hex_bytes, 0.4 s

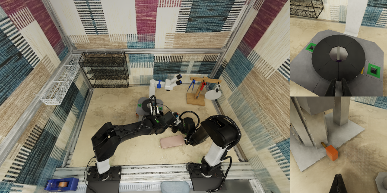R 178 840 444, -58 42 70, 77 0 64, 0. L 40 697 437, -19 47 86, 98 0 21, 10. Camera 884, -1 77 63, 100 1 0

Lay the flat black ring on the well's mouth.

800800800800800800FFF7F48007EC8027F6800FFF
